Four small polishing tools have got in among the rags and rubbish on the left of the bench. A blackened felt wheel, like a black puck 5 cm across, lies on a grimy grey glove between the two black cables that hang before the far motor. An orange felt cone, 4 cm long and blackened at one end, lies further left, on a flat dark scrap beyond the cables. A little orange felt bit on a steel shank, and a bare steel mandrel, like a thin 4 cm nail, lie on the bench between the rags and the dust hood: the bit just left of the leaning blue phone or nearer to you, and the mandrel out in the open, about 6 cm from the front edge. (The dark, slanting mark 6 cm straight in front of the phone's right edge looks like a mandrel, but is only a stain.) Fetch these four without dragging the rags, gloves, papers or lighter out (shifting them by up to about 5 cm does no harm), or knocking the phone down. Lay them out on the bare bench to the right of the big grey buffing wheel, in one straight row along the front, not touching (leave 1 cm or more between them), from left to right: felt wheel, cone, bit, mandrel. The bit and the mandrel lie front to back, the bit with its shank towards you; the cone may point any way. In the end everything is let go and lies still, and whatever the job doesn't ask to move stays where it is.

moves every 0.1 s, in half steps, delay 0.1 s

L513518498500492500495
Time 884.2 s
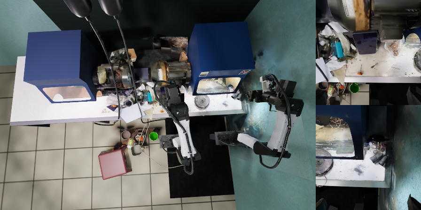C579 R646720314497589545600499509092 L521719306496589546600501507092

L523536498501482502495
L536550496504470503487
L538552491508460503490
L530546488508456503495
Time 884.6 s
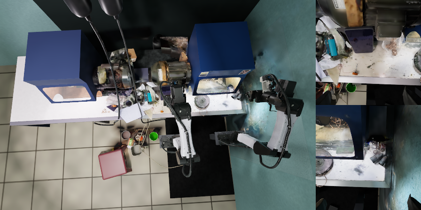C579 R646720314497589545600499509092 L527727306493590544599502511080

L525548488507452501490
L527552491508450503490
L525548492508452503495
L524548495511450504490
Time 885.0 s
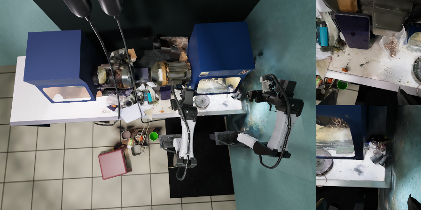C579 R646720314497589545600499509092 L533737305486590542597503525069

L525548497512448503490
L523546498512450503495
L524550499512448503489
L528556502512448503489
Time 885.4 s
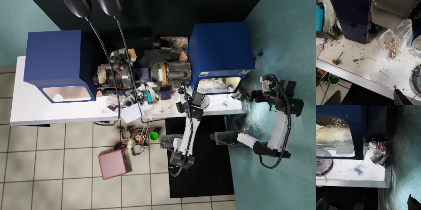C579 R646720314497589545600499509092 L541748303475589539589505545057

L527552500512452503495
L528554502512452503490
L532556502515450504490
L530554503513454505495
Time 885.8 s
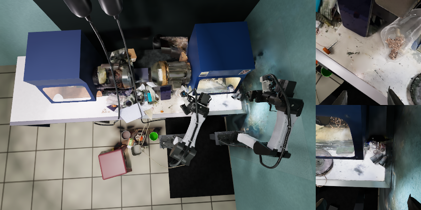C579 R646720314497589545600499509092 L547759302466588534578506562042

L532556502514454502490
L533552504516454501490
L532550502514458502495
L521532503514468502500
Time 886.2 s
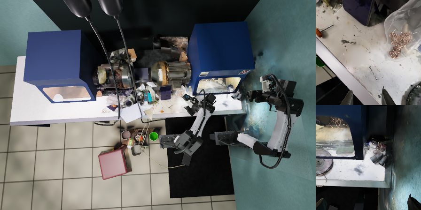C579 R646720314497589545600499509092 L553768302459587528566507575031

L519524506513472500489
L520520508513476500489
L522522509512478501495
L521514512513482500500
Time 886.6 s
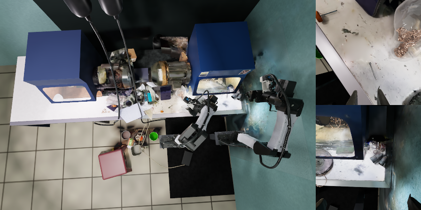C579 R646720314497589545600499509092 L556776300453585522553508584021

L521508516513484498500
L522502518513488498500
L522502518513490498500
L521502516513490498500
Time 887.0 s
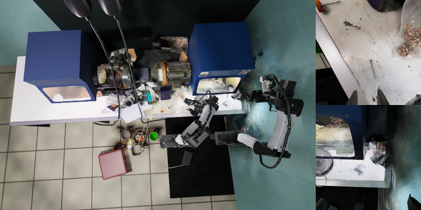C579 R646720314497589545600499509092 L558779299450584519547507588021

L521504516511490499500
L522500518510492497500
L518494518510496497500
L516490519510498497500
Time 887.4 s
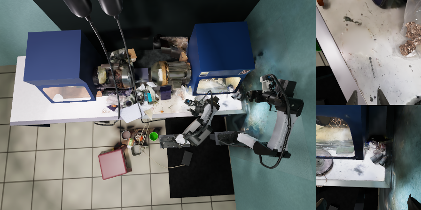C579 R646720314497589545600499509092 L559781299449584518543507590021

L515490517510500497500
L515490517510500497500
L515490517508500498500
L510492515506500499500
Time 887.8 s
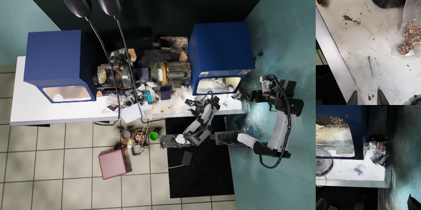C579 R646720314497589545600499509092 L560781300449584519542505591021

L504496509
hold
hold
hold
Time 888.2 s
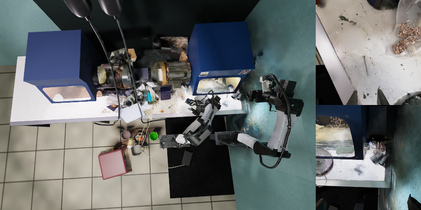C579 R646720314497589545600499509092 L561780301450584521542503591021

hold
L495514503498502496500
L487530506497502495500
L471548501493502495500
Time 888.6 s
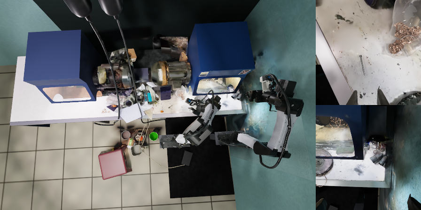C579 R646720314497589545600499509092 L562781303452584524543499590021

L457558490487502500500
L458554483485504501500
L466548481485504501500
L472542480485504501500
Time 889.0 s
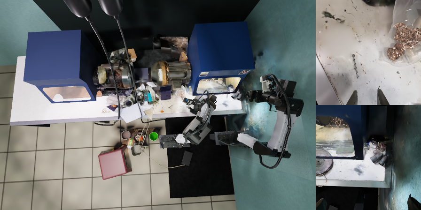C579 R646720314497589545600499509092 L559787305454585525542496591021

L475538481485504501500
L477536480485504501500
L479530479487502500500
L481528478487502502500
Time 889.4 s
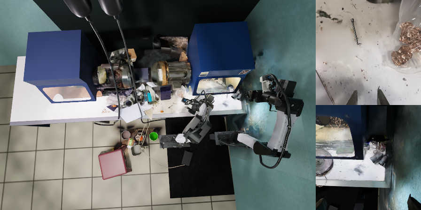C579 R646720314497589545600499509092 L557791306454585525543497590021

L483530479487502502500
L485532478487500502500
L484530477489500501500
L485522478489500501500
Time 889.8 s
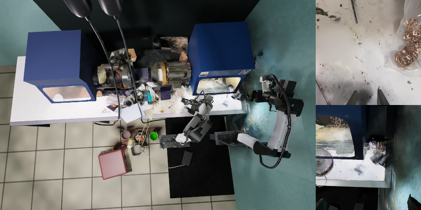C579 R646720314497589545600499509092 L557794306454585524544498590021

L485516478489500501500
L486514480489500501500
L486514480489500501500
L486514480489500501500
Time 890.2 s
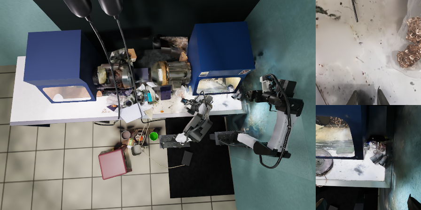C579 R646720314497589545600499509092 L557795306454585524544498590021

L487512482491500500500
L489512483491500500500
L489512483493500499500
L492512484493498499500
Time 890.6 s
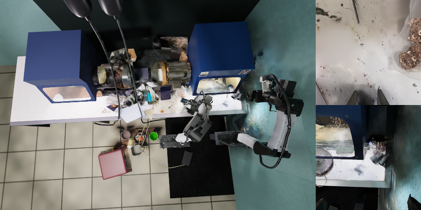C579 R646720314497589545600499509092 L556795305454585524544500590021

L491512482493498499500
L493500481493498499500
L492488479493498499500
R478512495503494501494 L492468475494498496500
R455522491503486501494 L497448475
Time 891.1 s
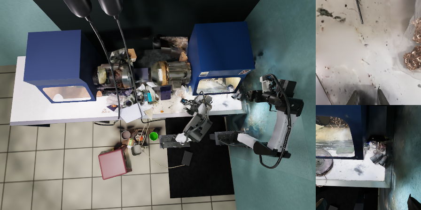C579 R646721314497589545600499510090 L555795303452586521545503589021

R435528485505480502486 L494432483504496489500
R429526481509480505489 L491432486505492487500
R425528479509480505495 L488434488504488485500
R424530477509482505489 L480432490504486485500
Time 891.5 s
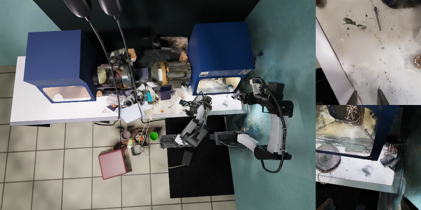C579 R636727312490589545597499523076 L552787298454587516542506590021

R425532479509482505489 L477426494505486482500
R428532480507484505495 L476420496506486479500
R430532481506484504489 L469426500504488480500
R430534483506484504489 L461434501504490480500
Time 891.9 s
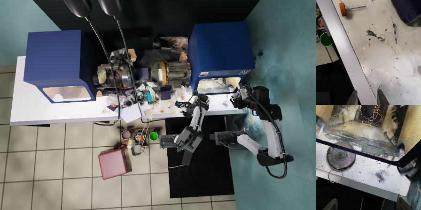C579 R622733309481586547593501537063 L545777294457590509534506594021

R431534482508484503495 L454440502502492481500
R431532482508484503489 L450444502503494483500
R431532482508484503489 L446446504503496483500
R432532484506484504495 L444448503501496484500
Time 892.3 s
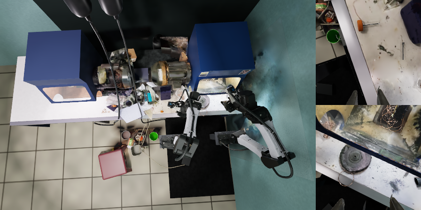C579 R608740307473584546587501550048 L535771293463593503525506597021

R432534484506484504489 L442448504502498486500
R431534487506482504489 L443448506502498486500
R430538489506482504494 L443448506502500486500
R429542492504482503493 L441446507503500488500
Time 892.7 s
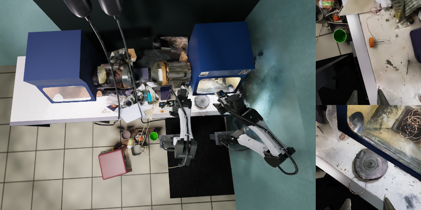C579 R597745304465582546580501560035 L525766292469595498518508598021

R429546492503480501493 L441448507503500488500
R428546493503480501500 L440450505503498488500
R428546493503478501500 L438454506501498488500
R426546494503478501500 L438456506501498488500
